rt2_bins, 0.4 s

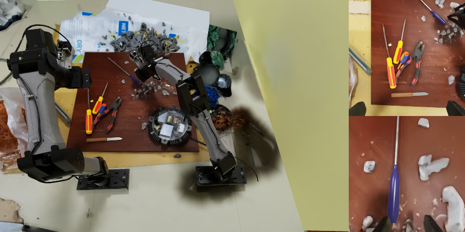R 523 105 68, 44 43 -79, 71 -70 1, 39. L 275 292 321, 48 0 -88, 1 -100 1, 92. Camera -190 -28 888, 49 -3 -87, -4 -100 2

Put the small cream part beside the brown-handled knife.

0 121 87 122 109 144 153 156 128 128 128 128 128 128 0
